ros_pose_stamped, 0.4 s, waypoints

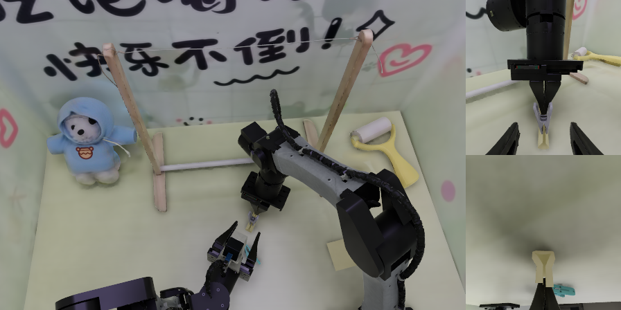R 272 -87 33, -27 20 -94, -50 -87 -4, 1. L 210 -51 80, 85 -51 -11, -51 -86 -1, 53. Camera 32 -18 852, 43 -2 -90, -7 -100 -1
right_pose: {position: {x: 0.2722, y: -0.0874, z: 0.0326}, orientation: {x: -0.952, y: 0.252, z: 0.160, w: 0.061}}
right_gripper: {position: 0.0014}
left_pose: {position: {x: 0.2104, y: -0.0514, z: 0.0803}, orientation: {x: 0.717, y: -0.202, z: 0.644, w: 0.173}}
left_gripper: {position: 0.0531}

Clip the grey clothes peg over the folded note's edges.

right_pose: {position: {x: 0.2723, y: -0.0872, z: 0.0329}, orientation: {x: -0.952, y: 0.254, z: 0.159, w: 0.063}}
right_gripper: {position: 0.0000}
left_pose: {position: {x: 0.2082, y: -0.0476, z: 0.0839}, orientation: {x: 0.718, y: -0.195, z: 0.646, w: 0.172}}
left_gripper: {position: 0.0538}
